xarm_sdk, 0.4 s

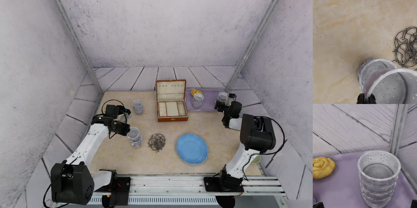R 498 -430 145, 95 -18 -25, -19 -98 0, 92. L 267 232 151, 34 -33 -88, -41 -90 17, 5. Camera -121 50 851, 65 1 -76, 0 -100 -1
right.set_servo_cartesian([497.7, -430.3, 144.7, -179.0, -75.3, -11.7])
right.set_gripper_position(847)
left.set_servo_cartesian([267.5, 232.2, 150.5, 168.8, -26.1, -19.5])
left.set_gripper_position(50)

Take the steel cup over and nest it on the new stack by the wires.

right.set_servo_cartesian([510.0, -448.8, 129.9, -180.0, -73.9, -15.8])
right.set_gripper_position(850)
left.set_servo_cartesian([269.7, 226.7, 147.5, 167.4, -26.2, -20.1])
left.set_gripper_position(0)
